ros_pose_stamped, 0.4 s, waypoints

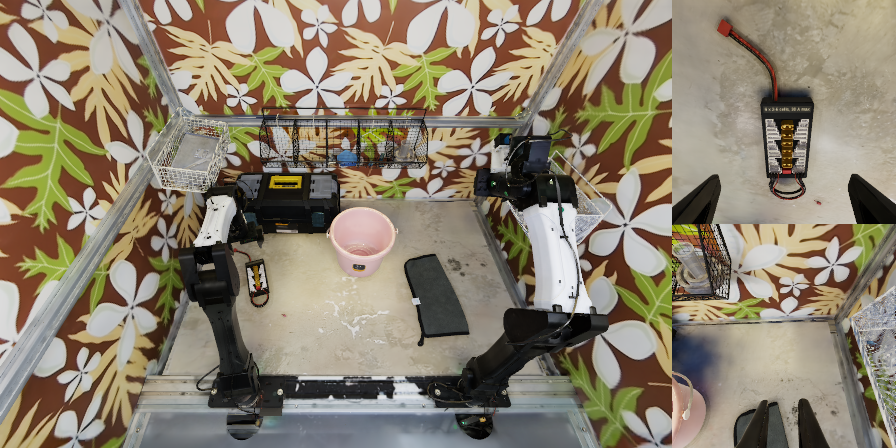R 437 -331 394, 77 -7 -63, -8 -100 2, 17. L 402 365 126, -2 -1 -100, 30 -95 0, 89. Camera -117 66 894, 63 0 -78, 0 -100 0
right_pose: {position: {x: 0.4372, y: -0.3311, z: 0.3942}, orientation: {x: 0.903, y: -0.033, z: 0.428, w: 0.025}}
right_gripper: {position: 0.0174}
left_pose: {position: {x: 0.4023, y: 0.3653, z: 0.1262}, orientation: {x: 0.988, y: 0.153, z: -0.011, w: 0.002}}
left_gripper: {position: 0.0886}

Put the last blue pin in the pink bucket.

right_pose: {position: {x: 0.4540, y: -0.3962, z: 0.3993}, orientation: {x: 0.893, y: -0.046, z: 0.448, w: 0.022}}
right_gripper: {position: 0.0165}
left_pose: {position: {x: 0.4022, y: 0.3653, z: 0.1261}, orientation: {x: 0.988, y: 0.153, z: -0.011, w: 0.002}}
left_gripper: {position: 0.0883}
